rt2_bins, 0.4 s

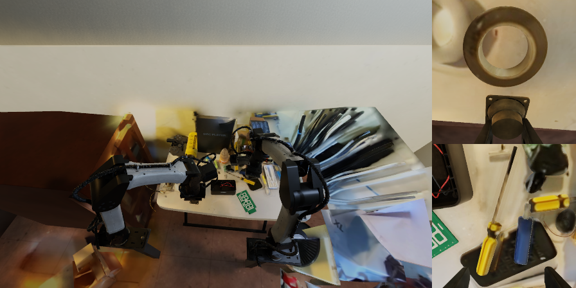R 319 -212 63, -2 16 -99, 100 -6 -3, 68. L 173 34 40, -2 0 -100, 9 -100 0, 27. Camera -126 -69 826, 62 3 -79, 8 -100 2

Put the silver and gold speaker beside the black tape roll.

0 132 125 119 112 130 121 70 128 129 128 128 128 128 196
